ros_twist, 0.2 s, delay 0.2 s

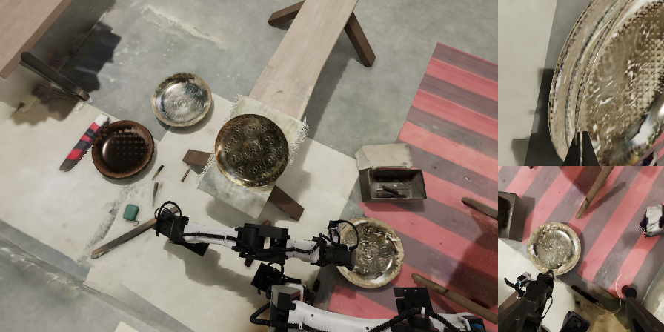R 116 -456 472, 28 -40 -87, -83 -56 0, 94. L 212 -347 61, 28 -47 -84, 29 -79 54, 3. Camera 67 -32 1218, 24 13 -96, 47 -88 0

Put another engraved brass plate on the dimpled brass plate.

right_twist: {linear: {x: 0.000, y: 0.000, z: 0.000}, angular: {x: 0.00, y: 0.00, z: 0.00}}
right_gripper: {position: 0.094}
left_twist: {linear: {x: 0.028, y: -0.064, z: 0.094}, angular: {x: -0.29, y: -0.06, z: 0.07}}
left_gripper: {position: 0.020}
